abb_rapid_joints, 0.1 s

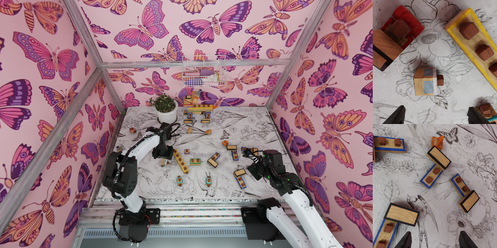R joints 10 37 35 -47 0 -33, 214 -267 148, 64 11 -76, 55 -75 35, 49. L joints -21 98 71 -62 2 -7, 286 190 81, 1 -5 -100, -24 -97 5, 64. Camera -121 59 908, 62 1 -79, -1 -100 -2
T_ROB_R: MoveAbsJ [10.4,36.8,35.4,-47.1,0.2,-32.9], vmax, fine, tool0;
T_ROB_R: g_MoveTo 49.0;
T_ROB_L: MoveAbsJ [-20.9,97.5,71.3,-62.1,2.3,-6.9], vmax, fine, tool0;
T_ROB_L: g_MoveTo 64.0;

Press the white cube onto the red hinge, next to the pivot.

T_ROB_R: g_MoveTo 49.7;
T_ROB_L: MoveAbsJ [-21.4,98.2,70.8,-62.4,-0.4,-7.9], vmax, fine, tool0;
T_ROB_L: g_MoveTo 64.8;
